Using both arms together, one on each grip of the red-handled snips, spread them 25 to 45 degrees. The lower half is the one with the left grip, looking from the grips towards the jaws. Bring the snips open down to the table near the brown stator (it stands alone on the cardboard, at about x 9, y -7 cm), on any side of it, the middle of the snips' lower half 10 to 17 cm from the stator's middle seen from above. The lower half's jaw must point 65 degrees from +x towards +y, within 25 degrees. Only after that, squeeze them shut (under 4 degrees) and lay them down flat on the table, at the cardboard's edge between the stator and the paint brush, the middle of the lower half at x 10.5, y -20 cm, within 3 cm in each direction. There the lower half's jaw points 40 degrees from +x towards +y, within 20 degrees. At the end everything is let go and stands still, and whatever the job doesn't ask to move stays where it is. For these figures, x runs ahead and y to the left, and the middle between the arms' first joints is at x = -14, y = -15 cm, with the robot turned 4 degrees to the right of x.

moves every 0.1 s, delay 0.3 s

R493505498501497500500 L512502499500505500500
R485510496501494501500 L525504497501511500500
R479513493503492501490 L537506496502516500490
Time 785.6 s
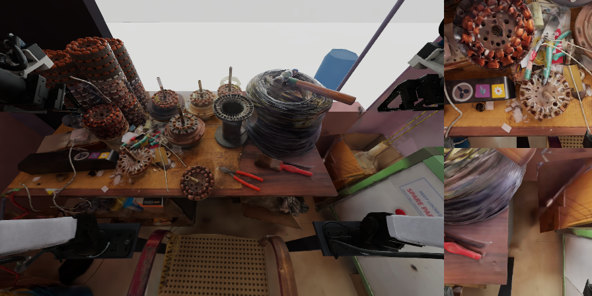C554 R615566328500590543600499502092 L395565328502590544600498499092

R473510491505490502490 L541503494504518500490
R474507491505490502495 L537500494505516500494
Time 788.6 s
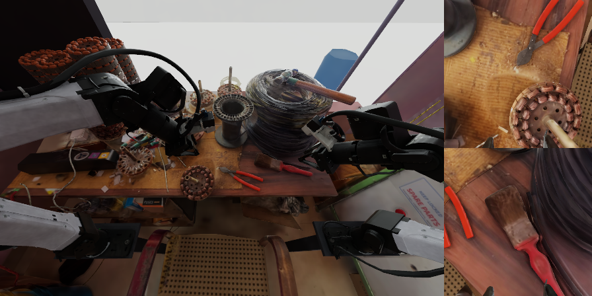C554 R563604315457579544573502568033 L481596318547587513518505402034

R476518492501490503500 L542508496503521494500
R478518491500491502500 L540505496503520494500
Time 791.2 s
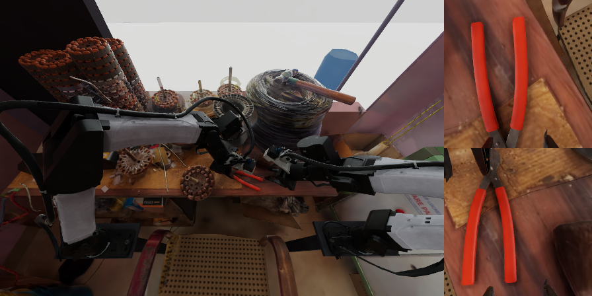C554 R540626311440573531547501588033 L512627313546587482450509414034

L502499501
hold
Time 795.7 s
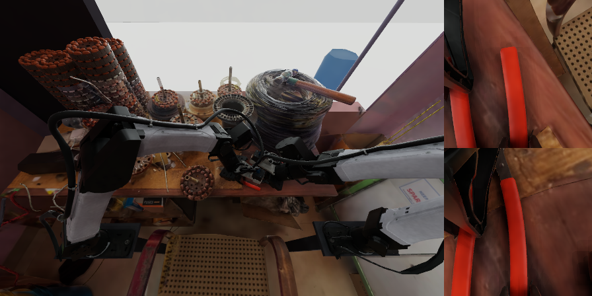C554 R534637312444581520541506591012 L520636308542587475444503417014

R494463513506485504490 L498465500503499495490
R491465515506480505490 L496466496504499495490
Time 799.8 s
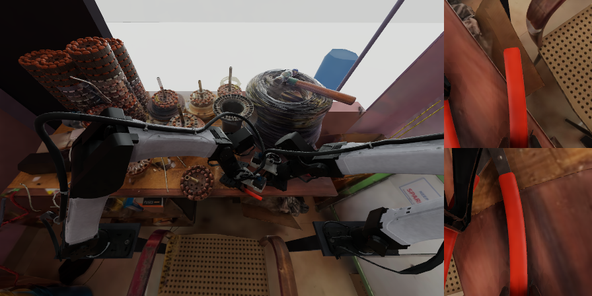C554 R536636307448585509539514591013 L520634301543585469440502420013

R493484507503507506490 L503485520496492501490
R493483507504504505490 L502485519497491500519
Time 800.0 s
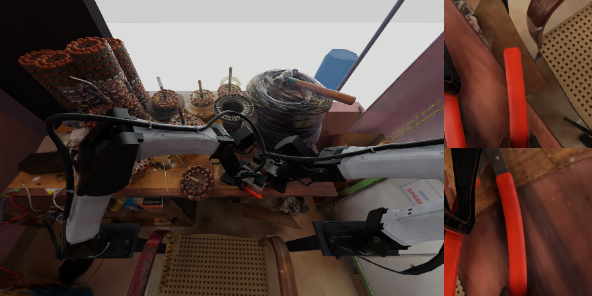C554 R536637307449585511546516587013 L521635302542585468439500421013

R493482507506502505490 L502485518498491500519
R493482507506500505490 L502485516498491499514
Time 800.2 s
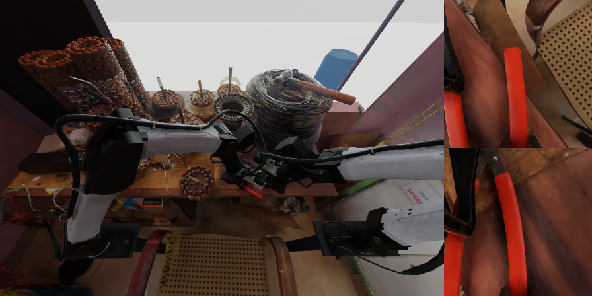C554 R536637307449585512550518585013 L521635303540585466438498422013

R492482506506500506490 L507481512500495497500
R492482506506500506490 L508480509500496496500
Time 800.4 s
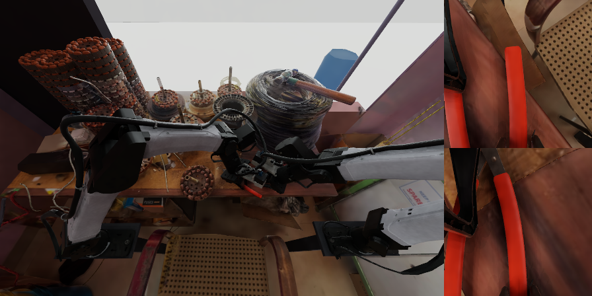C554 R536637307450585513551517584013 L519636304539586466441494419030

R492482505505500505490 L507483508501498496500
R492485505504500505490 L502481506501498496500
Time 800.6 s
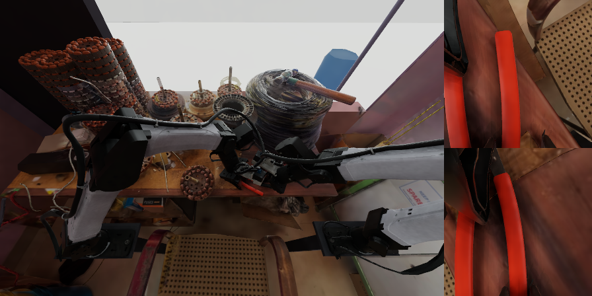C554 R536637307450585514551517584013 L519635306539586466444493418031

R494490503502500504490 L499478505501499496500
R494492502501499503490 L491467507501498496500
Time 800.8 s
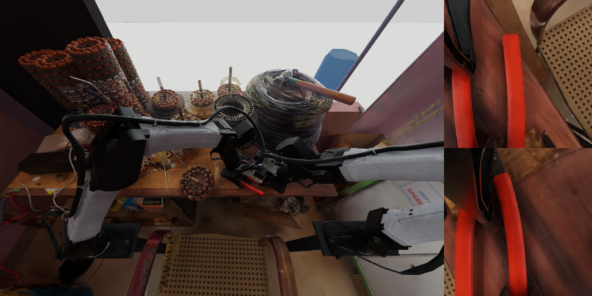C554 R536635308448584516551516585013 L520634307540585467445494417031

R495493500500499503490 L484455509502496495500
R494494501497500503490 L483444509504496493500
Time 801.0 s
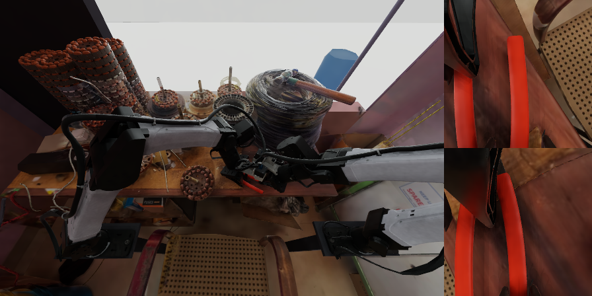C554 R536635309448584517552514584013 L520634307541585467446493416031

R495496503494503504490 L482441504505497493500
R495496505493504504490 L483448497504499494500
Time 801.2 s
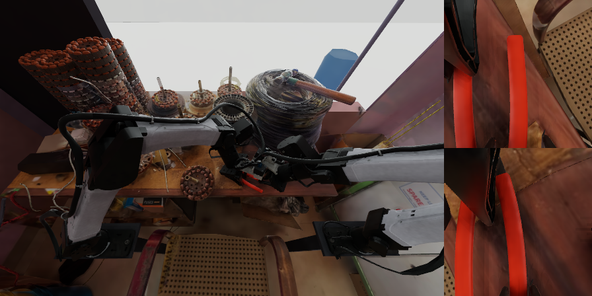C554 R535633309447583518551515585013 L518630309541585468447493415031

R494496508494508503490 L480454493502500496500
R493497511495510501490 L477458491
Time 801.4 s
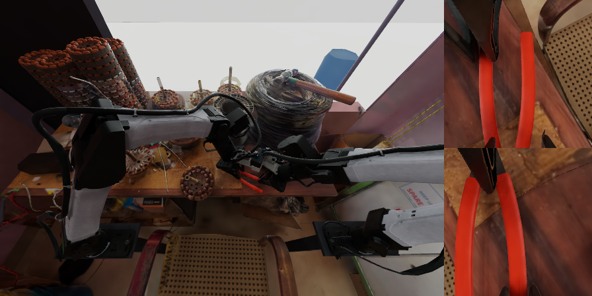C554 R535633308446582516551517585013 L516620311546584472450498414031

R494500514495512500490 L477457490
R494503516496514498490 L477455489502502497500
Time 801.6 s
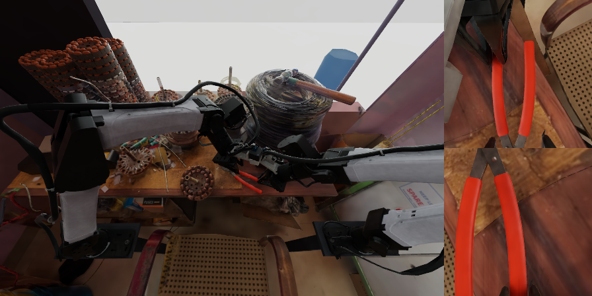C554 R533632308444581515551520583013 L514613311548584473451500413031

R495508517496515497490 L476452489503502496500
R496510516497515496490 L478452491503503495500
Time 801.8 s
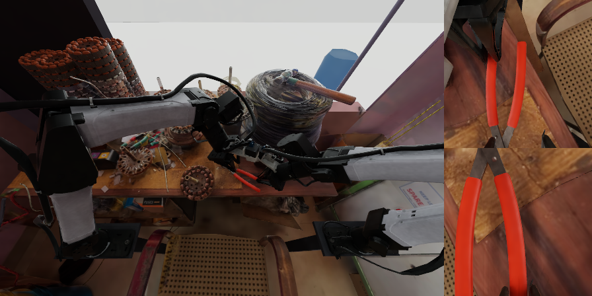C554 R532630309443580516555523581013 L509608310546584472452497412031

R496511515499512495490 L478458491504503494500
R497512513501510495490 L480466492504503494500
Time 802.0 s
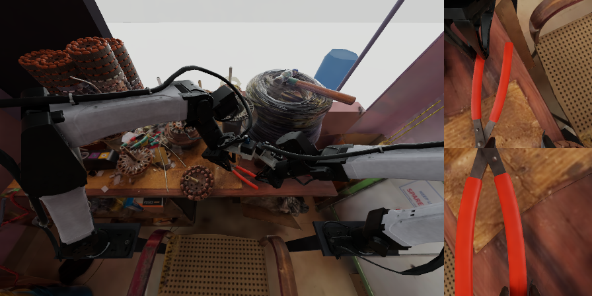C554 R531631310444581518559525577013 L505603308545585472452496412031

R498512512503508495490 L481472491503503495500
R500512511503507495490 L481479489501503496500
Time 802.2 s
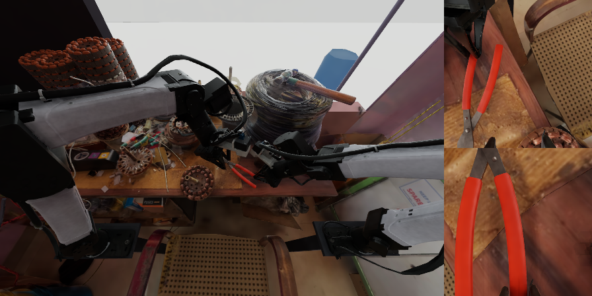C554 R530631312446582520564525573013 L502598308546585472453497412031

R501511510502506495490 L485487489500503497500
R502512509502505494490 L485492489500504498500
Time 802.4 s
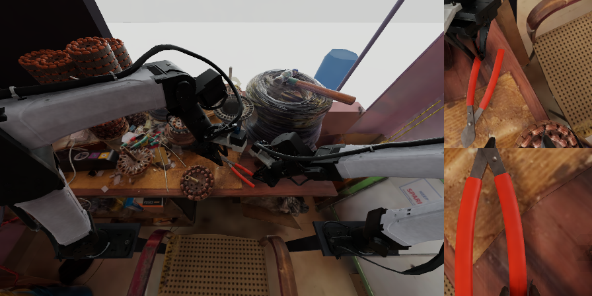C554 R529632312447582522566523572013 L499592308548584474453500412031

R502512508502504494490 L486493488500504498500
R502512508503503494490 L486493489500503498500
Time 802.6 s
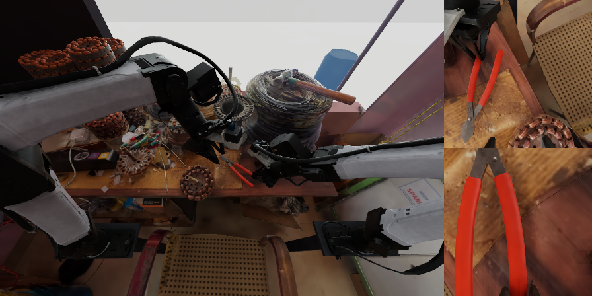C554 R529633313448582524567523571013 L497590307549584475453501412031

R501511508503503495490 L487492489500503498500
R502511508504502494490 L487492489500503498500
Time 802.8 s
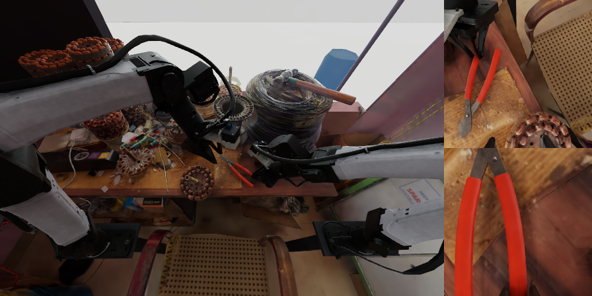C554 R529634313449583524568521570013 L496590307548584475452501412031

R502512507503502494490 L487492489500503498500
R503511507503502494490 L489493489500503498500
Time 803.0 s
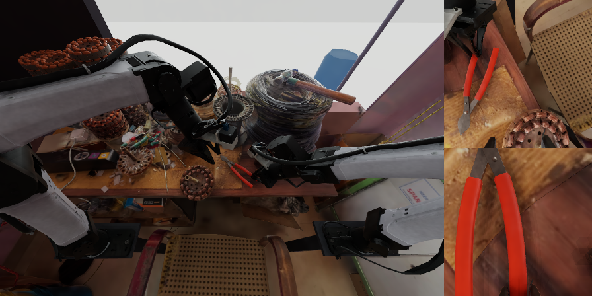C554 R529634313450583526568520570013 L494590307548584475452501412031

R503510507502502495490 L492494490500503498500
R503509506502502496490 L493496491499503498500
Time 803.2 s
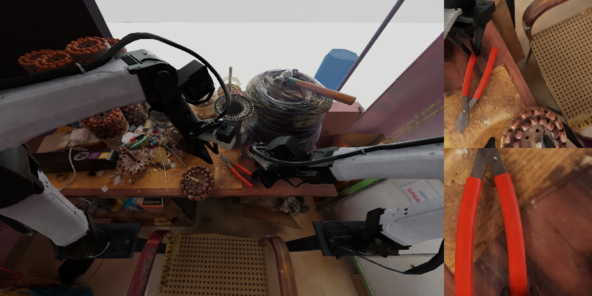C554 R529634313451583527569518571013 L493589306548584475452501412031

R503509506501502496490 L494497491499503498500
R503509505501502495490 L494497491499503498500
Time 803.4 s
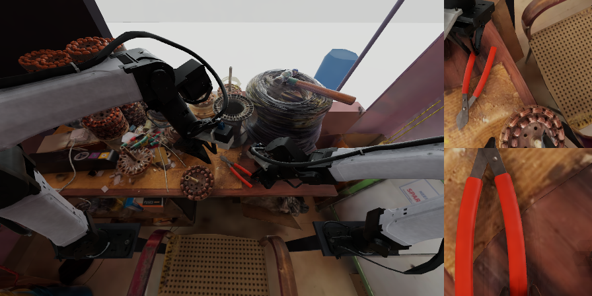C554 R529635313451583527569517571013 L493588306548584475452501412031

R503508505501501496490 L495497491499503498500
R501503504 L496496493500502498500
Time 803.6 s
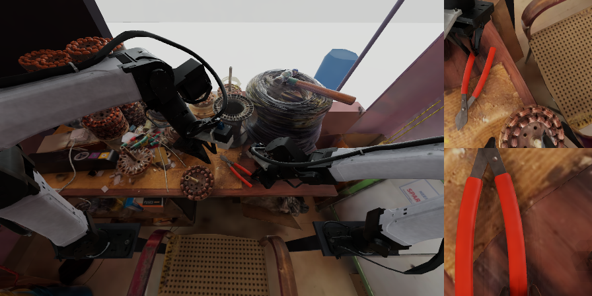C554 R529635314452583528569517570013 L492588306548584475452501412031

R500500503 L498497495
R500499502 L499498498
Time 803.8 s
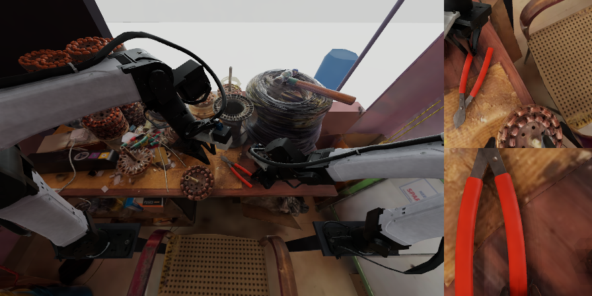C554 R530637314454584528570515570013 L491589305548584474451501413031

hold
hold
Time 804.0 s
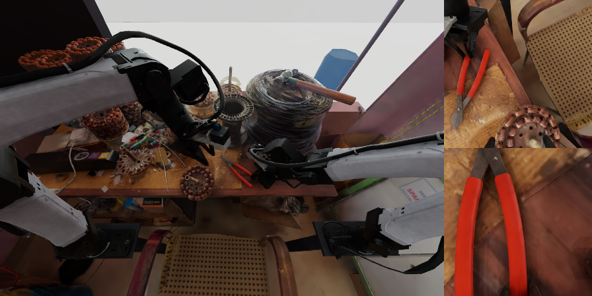C554 R530637315455584529570514570013 L491588304549583473451501413031

hold
R501501500499500500518
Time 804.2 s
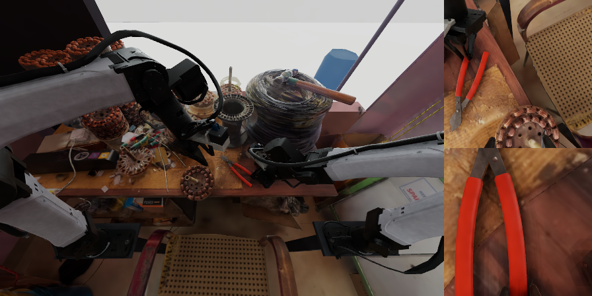C554 R529637315454584530570514570013 L491587304549583473450502413031

R500501500499501500518
R501501500499501500515
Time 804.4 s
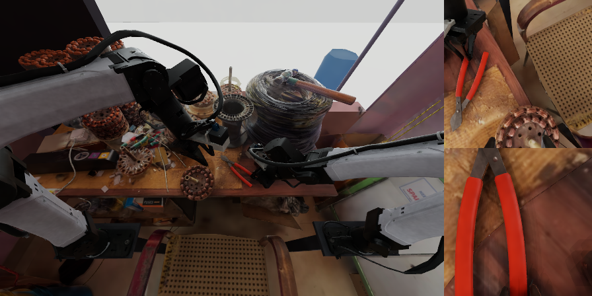C554 R530637315455584529570513570013 L491587304549583473450502413031

R503503498
R503504498
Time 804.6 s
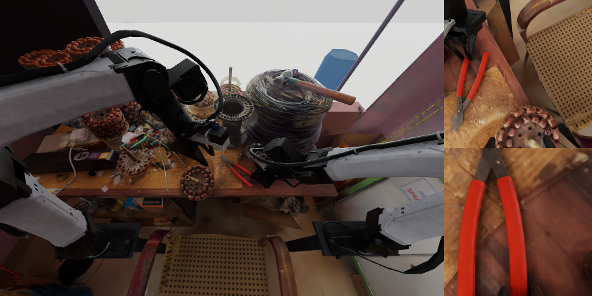C554 R529636315454584530570513570029 L491587304549583473450502413031

R503504498
R503498497500500501500
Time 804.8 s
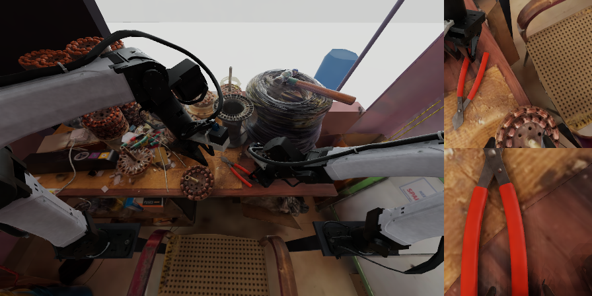C554 R529636315454584530570513570030 L491587304549583473450502413031

R503491497501500502500
R506479495503500505500
R508466493505500508500
R513455488505500507500
R517453484502500504500
R520459482
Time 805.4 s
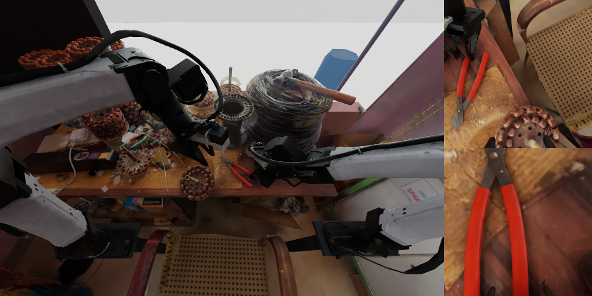C554 R529631315451581532570514571030 L491587304549583473450502413031

R517462484502500503500
R508473490502500504500
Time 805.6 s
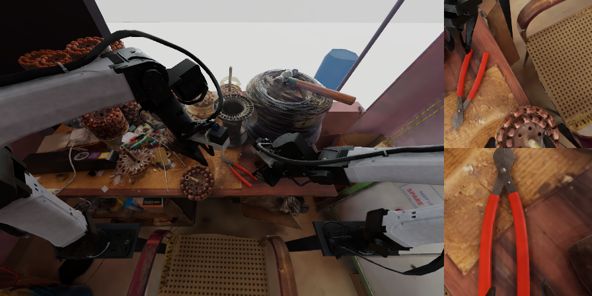C554 R533624312451581532569514571030 L491587304549583473450502413031

R500482496502500504500
R497490498502500503500
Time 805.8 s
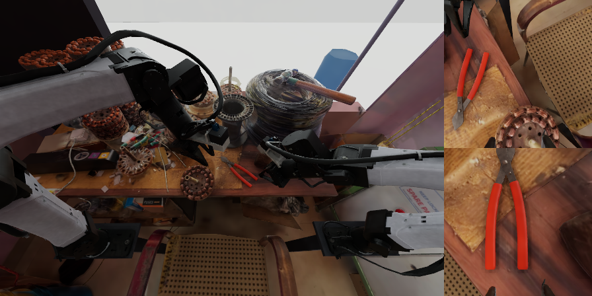C554 R537619309451581532570514570030 L491587304549583473450502413031

R497492498
R497492499
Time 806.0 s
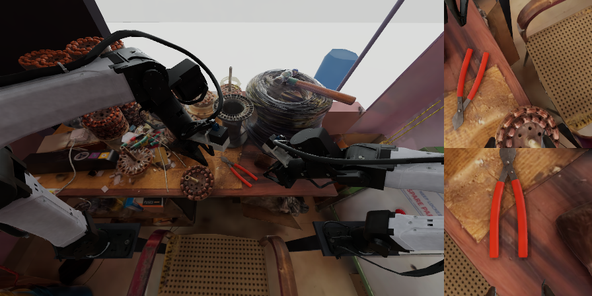C554 R538617309450580533569514571030 L491587304549583473450502413031

R497492499
R498492500
